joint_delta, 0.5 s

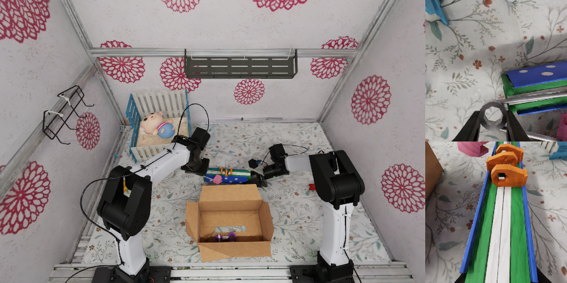R joints 10 127 70 -19 -61 -72, 368 -86 18, -4 89 -46, 100 4 -1, 43. L joints -27 110 84 -50 -2 -12, 373 119 87, 24 -8 -97, -26 -97 1, 29. Camera -57 52 803, 64 1 -77, -1 -100 -1

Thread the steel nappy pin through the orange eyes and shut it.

R500500500500500500499 L514478475508524513471
